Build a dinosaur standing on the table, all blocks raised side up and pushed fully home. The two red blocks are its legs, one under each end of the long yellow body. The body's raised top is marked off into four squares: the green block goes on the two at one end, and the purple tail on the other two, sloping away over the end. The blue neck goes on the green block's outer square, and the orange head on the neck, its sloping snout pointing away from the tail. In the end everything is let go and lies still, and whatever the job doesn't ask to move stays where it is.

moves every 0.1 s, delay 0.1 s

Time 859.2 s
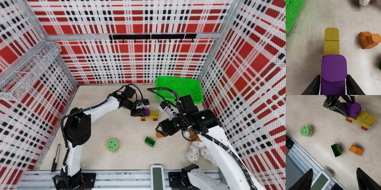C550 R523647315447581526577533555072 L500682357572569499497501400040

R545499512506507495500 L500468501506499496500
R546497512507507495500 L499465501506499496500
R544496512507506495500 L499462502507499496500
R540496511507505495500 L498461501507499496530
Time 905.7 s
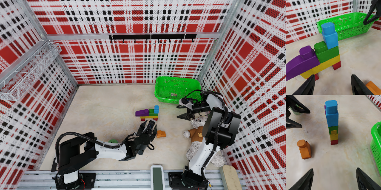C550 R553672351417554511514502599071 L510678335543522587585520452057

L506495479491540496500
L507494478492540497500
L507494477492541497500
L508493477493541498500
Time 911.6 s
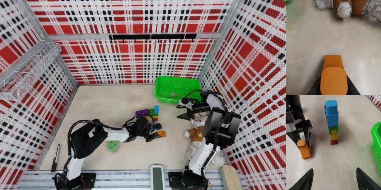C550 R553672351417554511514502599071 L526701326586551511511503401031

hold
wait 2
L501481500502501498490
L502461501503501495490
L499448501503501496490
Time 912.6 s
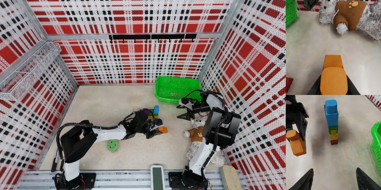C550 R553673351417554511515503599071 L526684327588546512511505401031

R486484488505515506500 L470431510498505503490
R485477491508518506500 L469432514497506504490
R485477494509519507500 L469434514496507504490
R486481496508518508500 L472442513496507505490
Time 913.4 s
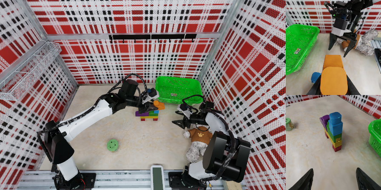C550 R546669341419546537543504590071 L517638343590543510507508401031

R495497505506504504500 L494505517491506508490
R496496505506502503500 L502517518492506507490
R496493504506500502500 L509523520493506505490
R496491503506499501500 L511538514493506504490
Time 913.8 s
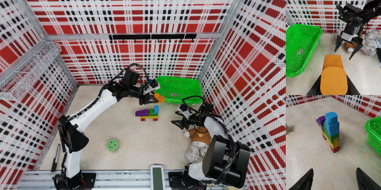C550 R545671342420544542548505587071 L519636352588547505503505400031

R495491501506499501500 L511549508494506504490
R495492501505499501500 L504546501495505503490
R495492501505499501500 L500537499497504501490
R496493500504499501500 L499524497499503499490
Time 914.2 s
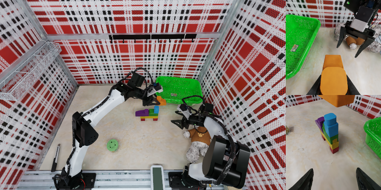C550 R545670343420543542549504587071 L522650356586552500500500400031

R498495500503499501500 L499514498500503498490
R499498499 L499501498502503497490
L498493497502503496490
L497494496501503497490
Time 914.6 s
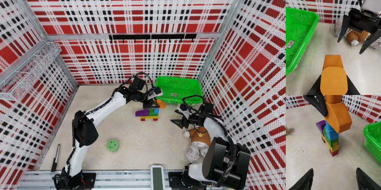C550 R544668343420541543548502588071 L523656357585552500500499400031

L496496495500503498490
L496494495500503498490
L496493495500503498490
L496494495
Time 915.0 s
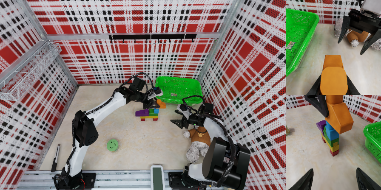C550 R544668343419541543548502588071 L523657356586552499499499400031

L496493497
L496492499
L497490500
L498492500
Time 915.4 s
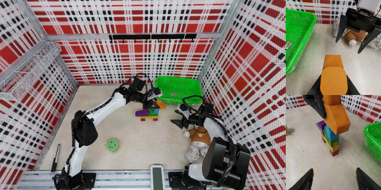C550 R544668343419541543548502588071 L522657355586551497497498400031

L499497500
hold
L500503500
L500503500
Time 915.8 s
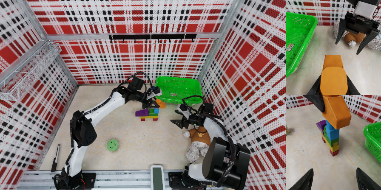C550 R544668343419541543548502588071 L522655355587550497497500400031

L500503500
L500503500
L500503500
L500503500
L500503500
L500503500
L500502501
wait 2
L498502502
L495503503502500500490
L493504504
L493503505503500499490
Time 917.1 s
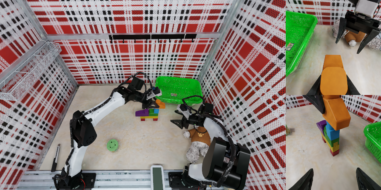C550 R544668343419541543548502588071 L521656355586551497497499400031

L496497504504500497490
L498497502503500498490
L500495501503500498490
L501491501503500497490
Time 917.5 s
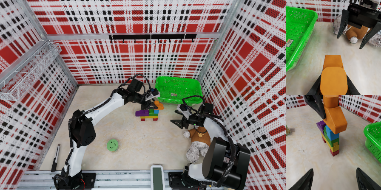C550 R544668343419541543548502588071 L520660356586551497498499400031

L500491501503500498490
L500491501503500498490
L500489501503500498490
L500489501503500498490
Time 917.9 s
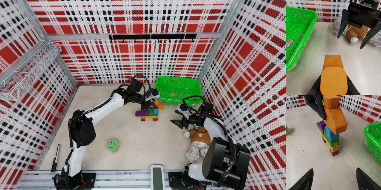C550 R544668343419541543548502588071 L520660356586551498498499400031

L500490501503500498490
L500493501
L500497501
hold
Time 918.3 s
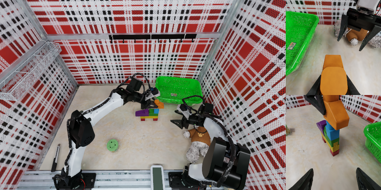C550 R544668343419541543548502588071 L520657356587549499498502400031

L500504500
L500504500
L500503500
L500502500
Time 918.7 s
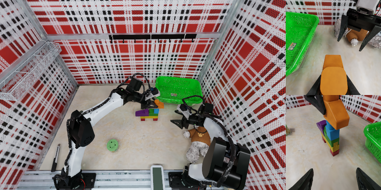C550 R544668343419541543548502588071 L520657356587549499498502400031

L500502500
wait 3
L500502500
L500503500
L501504500
L501504500
L501504500501501500490
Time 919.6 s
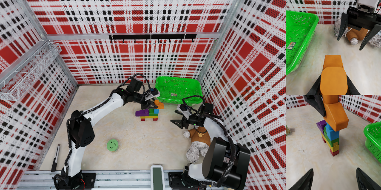C550 R544668343419541543548502588071 L520658356587550499498502400031

L502504499
L502506499
L502509500
L502508499
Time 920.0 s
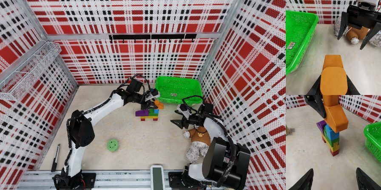C550 R544668343419541543548502588071 L520659356587550499497502400031

L502507500
L502508500
L502507500
L502507500
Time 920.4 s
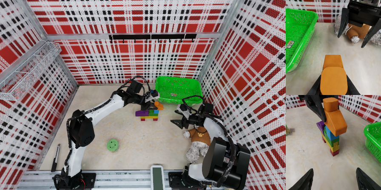C550 R544668343419541543548502588071 L520662356587550499497502400031

L502507500
L501507500
L501506499
L500506498
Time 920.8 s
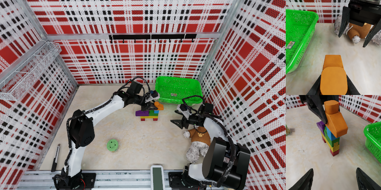C550 R544668343419541543548502588071 L520662357587549499497504400031

L500506497
L499506497497500502490
L499506497497500502490
L499506497497500502490
L499505497497500502490
L499505497497500502490
L499505497
L499505498
L499505498
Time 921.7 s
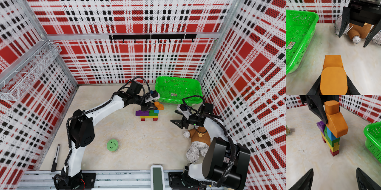C550 R544668343419541543548502588071 L520663357587549500497504400031

L500504498
L500505498
L500504499
L500504500
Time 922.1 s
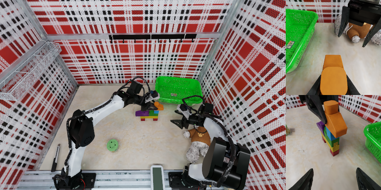C550 R544668343419541543548502588071 L520663356587549499497503400031

L500504500
L500504500
L500504501
L500504501
L500504501
L500504501
L500502500500500500540
L500500500500500500540
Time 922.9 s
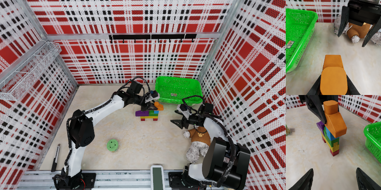C550 R544668343419541543548502588071 L520663356587549499497503400033

L501500500501500500534
L503494503503500498500
L503485504506500496500
L503477505507500494500
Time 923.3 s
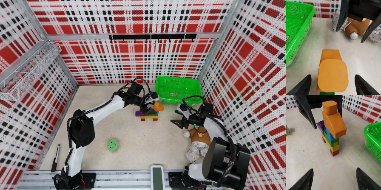C550 R544668343419541543548502588071 L518665355585553496497498400070

L501465504509500493500
L499454503510500491500
L496450503511500491500
L493445502511500491500
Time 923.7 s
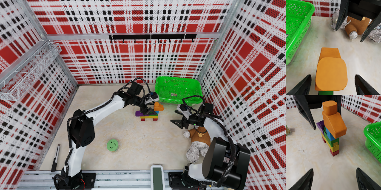C550 R544668343419541543548502588071 L518666354584553496497497400070

L488441503511500491500
L483441504511500491500
L478439505511501491500
L476436503511502491500
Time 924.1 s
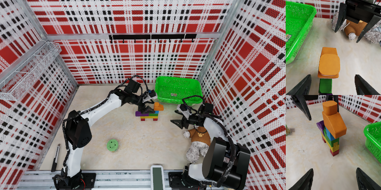C550 R544668343419541543548502588071 L514660354584554497499497400070

L475433501511503491500
L475431499511503491500
L477434498512504491523
L478438496511504491523
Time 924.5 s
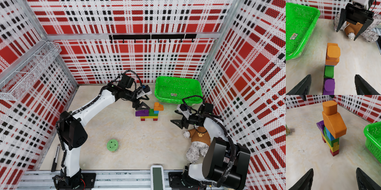C550 R544668343419541543548502588071 L506652355584554499500497400075

L483446496511504491512
L486451496510504491500
L493456496511504491500
L497458497511504491500
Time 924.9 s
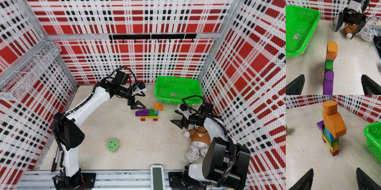C550 R544668343419541543548502588071 L500646355584553498500496400092

L499459498512503491500
L500459499512503491500
L500459500513503491500
L501459500513503490500
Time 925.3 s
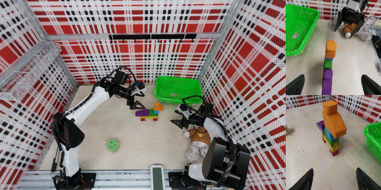C550 R544668343419541543548502588071 L500646355584554497499496400092

L500463500512502491500
L501473501509502493500
L502487502505501496500
L502501504
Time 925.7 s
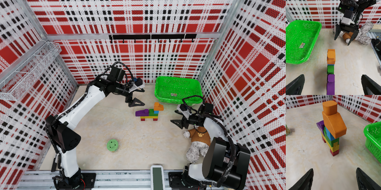C550 R544668343419541543548502588071 L500635354589546500497507400092

L501509503
L501510503
L500510502498499502500
L500510502497499502500
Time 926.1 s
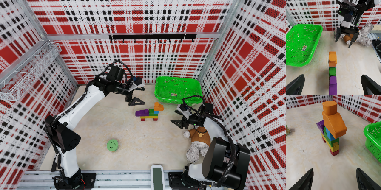C550 R544668343419541543548502588071 L500633355589545501497509400092

L500510502497499502500
L500510502498499502500
L500510502498499502500
L500509501498499502500
L500507502
L500504501
hold
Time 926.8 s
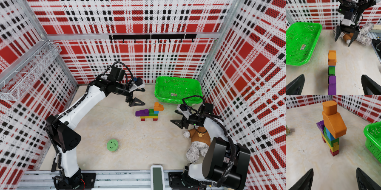C550 R544668343419541543548502588071 L500635355589546500497507400092

hold
hold
hold
hold
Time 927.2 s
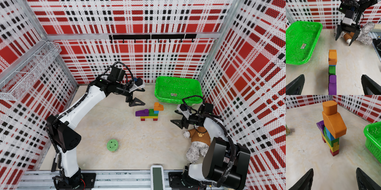C550 R544668343419541543548502588071 L500636355588547501497507400092

hold
hold
hold
hold
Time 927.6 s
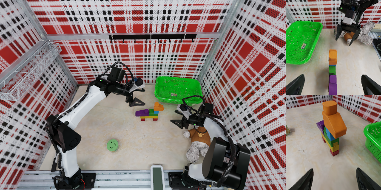C550 R544668343419541543548502588071 L500636355588547501497507400092

hold
hold
hold
hold
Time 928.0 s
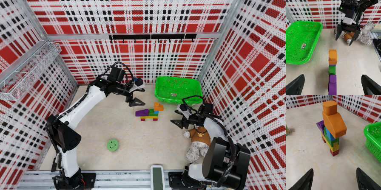C550 R544668343419541543548502588071 L500636355588547501498507400092

hold
hold
hold
hold
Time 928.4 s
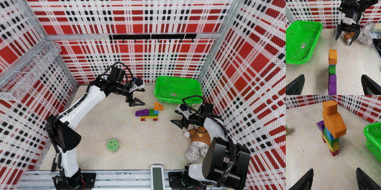C550 R544668343419541543548502588071 L500636355588547501498507400092

done
